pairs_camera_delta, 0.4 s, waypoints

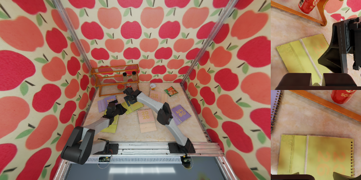R -28 143 846, -19 25 95, 84 -45 29, 74. L -91 202 797, 51 -23 83, 78 -29 -56, 0. Camera 799, -1 -65 -76

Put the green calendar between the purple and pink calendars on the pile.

R: position x=-2 y=-5 z=+4 rotation rx=+2.2 ry=+0.1 rz=-0.1 grip=+1 | L: position x=+2 y=+6 z=+1 rotation rx=-0.9 ry=+1.0 rz=+0.1
